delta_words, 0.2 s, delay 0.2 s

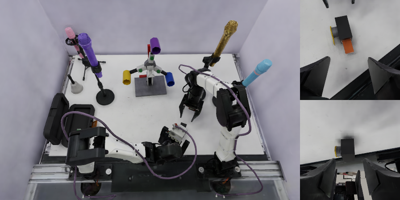R 183 872 416, -12 95 -29, 91 -2 -41, 56. L 117 864 286, 54 48 69, 81 -6 -59, 79. Camera 948, -1 86 51, 100 1 0

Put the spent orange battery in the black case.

R left 8 down 15 near 6 tipnear 4 ccw 2 tipleft 3 L right 1 down 12 away 5 tipaway 1 ccw 11 tipleft 2 open 1
